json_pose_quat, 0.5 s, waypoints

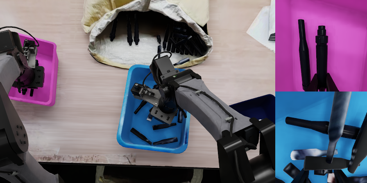R 309 -8 22, 2 10 -99, 95 -31 -2, 45. L 343 431 27, 20 18 -96, 18 -97 -14, 15. Camera 54 29 812, 37 6 -93, 16 -99 0
{"right": {"position": [0.309, -0.008, 0.022], "rotation": [0.037, -0.809, -0.586, -0.037], "gripper": 0.045}, "left": {"position": [0.343, 0.431, 0.027], "rotation": [0.080, -0.987, -0.083, -0.110], "gripper": 0.015}}

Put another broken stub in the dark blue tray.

{"right": {"position": [0.310, -0.008, 0.022], "rotation": [0.037, -0.809, -0.586, -0.039], "gripper": 0.000}, "left": {"gripper": 0.030}}
